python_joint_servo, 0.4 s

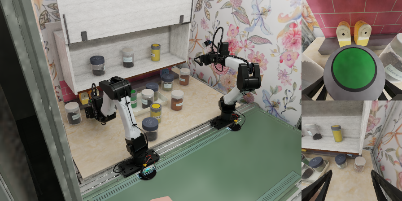R joints -26 54 43 -8 -33 -10, 329 -366 277, 95 13 -27, 14 -99 -1, 85. L joints 8 115 42 51 13 5, 481 330 58, 93 -11 -35, -12 -99 0, 87. Camera -668 694 866, 69 -47 -54, -56 -83 0
right.servo_j([-0.458, 0.947, 0.755, -0.132, -0.570, -0.173])
right.gripper.move(0.085)
left.servo_j([0.138, 2.005, 0.726, 0.899, 0.233, 0.090])
left.gripper.move(0.087)

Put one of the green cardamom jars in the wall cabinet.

left.servo_j([0.124, 2.007, 0.748, 0.892, 0.216, 0.075])
left.gripper.move(0.047)
